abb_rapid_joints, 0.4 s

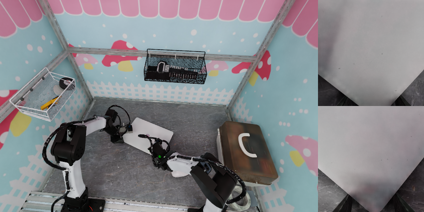R joints 49 101 50 -13 15 25, 278 -51 16, 46 14 -87, 34 -94 3, 55. L joints -6 116 75 -41 18 63, 384 212 15, 10 -32 -94, -94 -33 2, 55. Camera -74 -62 874, 67 4 -74, 8 -100 1
T_ROB_R: MoveAbsJ [48.8,101.4,50.0,-12.9,14.8,24.9], vmax, fine, tool0;
T_ROB_R: g_MoveTo 55.3;
T_ROB_L: MoveAbsJ [-6.2,115.5,74.7,-40.8,18.1,63.2], vmax, fine, tool0;
T_ROB_L: g_MoveTo 54.9;

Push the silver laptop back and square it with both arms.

T_ROB_R: MoveAbsJ [38.5,100.6,50.3,-4.9,10.3,10.6], vmax, fine, tool0;
T_ROB_R: g_MoveTo 54.8;
T_ROB_L: MoveAbsJ [-7.6,115.9,72.7,-31.4,21.7,54.0], vmax, fine, tool0;
T_ROB_L: g_MoveTo 55.0;
